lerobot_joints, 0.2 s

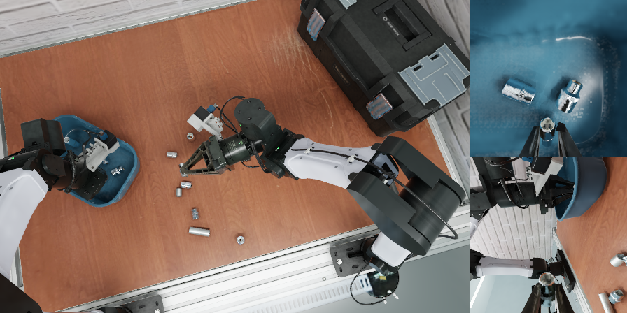R joints 34 113 53 37 -61 70, 280 67 133, -13 97 -18, 1 -18 -98, 15. L joints 1 106 66 -45 6 49, 339 293 28, 8 -10 -99, -76 -65 1, 14. Camera 153 -1 768, 20 -6 -98, -25 -97 0
{"right_j1.pos": 34.2, "right_j2.pos": 112.6, "right_j3.pos": 52.9, "right_j4.pos": 37.0, "right_j5.pos": -61.3, "right_j6.pos": 70.0, "right_grip.pos": 17, "left_j1.pos": 0.7, "left_j2.pos": 105.9, "left_j3.pos": 65.8, "left_j4.pos": -45.3, "left_j5.pos": 5.7, "left_j6.pos": 48.9, "left_grip.pos": 16}

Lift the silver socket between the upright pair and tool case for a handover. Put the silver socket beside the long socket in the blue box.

{"right_j1.pos": 34.3, "right_j2.pos": 112.6, "right_j3.pos": 52.9, "right_j4.pos": 37.0, "right_j5.pos": -61.3, "right_j6.pos": 70.0, "right_grip.pos": 0, "left_j1.pos": -0.3, "left_j2.pos": 103.5, "left_j3.pos": 66.3, "left_j4.pos": -47.6, "left_j5.pos": 7.9, "left_j6.pos": 49.1, "left_grip.pos": 31}
